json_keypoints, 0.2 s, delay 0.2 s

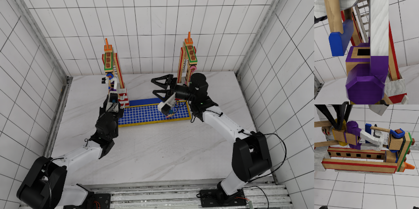R 398 -12 319, 32 95 -4, -3 5 100, 81. L 405 188 241, 100 9 -2, 8 -96 -27, 26. Camera -99 -2 933, 55 -2 -83, -4 -100 0
{"right": {"points": [360.2, -125.7, 323.7, 399.8, -14.4, 268.7, 396.5, -9.4, 369.9]}, "left": {"points": [285.8, 177.3, 243.1, 407.2, 165.5, 234.7, 403.5, 210.0, 247.4]}}

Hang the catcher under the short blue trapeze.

{"right": {"points": [360.3, -125.9, 323.8, 399.7, -14.6, 268.9, 396.4, -9.6, 370.1]}, "left": {"points": [286.0, 183.2, 244.3, 406.3, 183.8, 240.0, 404.7, 203.1, 245.2]}}
